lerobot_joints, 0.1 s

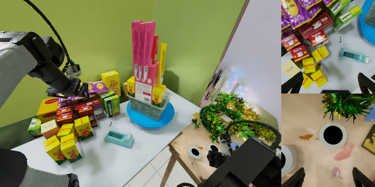R joints -60 64 21 -22 -22 -42, 166 -390 35, 52 -16 -84, -23 -97 4, 82. L joints 13 78 97 -84 6 11, 279 273 309, 44 -1 -90, 0 -100 1, 93. Camera -74 -10 569, 83 1 -56, 2 -100 2
{"right_j1.pos": -59.8, "right_j2.pos": 63.9, "right_j3.pos": 20.7, "right_j4.pos": -21.6, "right_j5.pos": -21.9, "right_j6.pos": -42.0, "right_grip.pos": 88, "left_j1.pos": 12.7, "left_j2.pos": 78.2, "left_j3.pos": 97.3, "left_j4.pos": -83.7, "left_j5.pos": 6.3, "left_j6.pos": 10.9, "left_grip.pos": 100}

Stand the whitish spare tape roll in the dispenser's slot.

{"right_j1.pos": -56.2, "right_j2.pos": 58.9, "right_j3.pos": 15.1, "right_j4.pos": -7.1, "right_j5.pos": -22.0, "right_j6.pos": -24.3, "right_grip.pos": 88, "left_j1.pos": 12.7, "left_j2.pos": 78.2, "left_j3.pos": 97.3, "left_j4.pos": -83.7, "left_j5.pos": 6.3, "left_j6.pos": 10.9, "left_grip.pos": 100}
